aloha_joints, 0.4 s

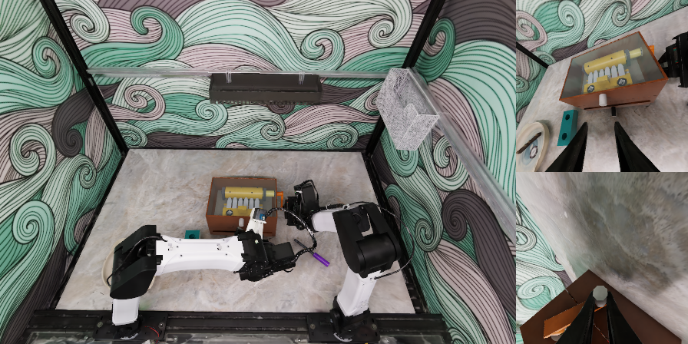R joints 17 101 44 11 -7 105, 394 -166 43, 62 31 -72, -76 2 -65, 15. L joints -75 111 85 -61 -59 -61, 229 -15 160, 84 20 -51, -2 -92 -38, 38. Camera -172 -52 900, 66 0 -75, 0 -100 1
[-1.307, 1.937, 1.476, -1.068, -1.038, -1.056, 0.40, 0.300, 1.764, 0.762, 0.185, -0.118, 1.825, 0.16]

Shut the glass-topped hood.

[-1.307, 1.937, 1.476, -1.068, -1.038, -1.056, 0.40, 0.330, 1.519, 0.734, -0.033, -0.096, 1.852, 0.00]
